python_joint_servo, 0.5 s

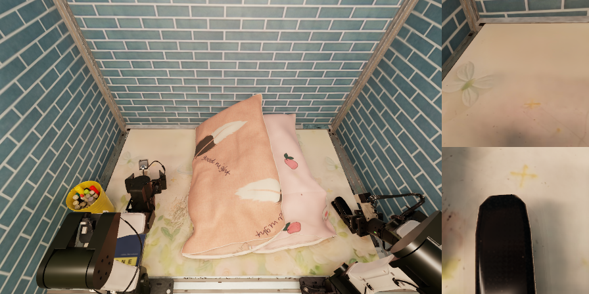R joints -56 89 32 -15 -43 -63, 238 -455 36, 69 20 -69, 25 -97 -3, 67. L joints -1 88 20 47 -17 4, 379 346 110, 90 28 -34, 24 -96 -16, 96. Camera -57 59 801, 64 -1 -77, -1 -100 1
right.servo_j([-0.980, 1.550, 0.556, -0.270, -0.754, -1.101])
right.gripper.move(0.067)
left.servo_j([-0.025, 1.536, 0.352, 0.822, -0.303, 0.065])
left.gripper.move(0.096)

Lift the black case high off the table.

right.servo_j([-0.965, 1.570, 0.540, -0.216, -0.738, -1.082])
right.gripper.move(0.066)
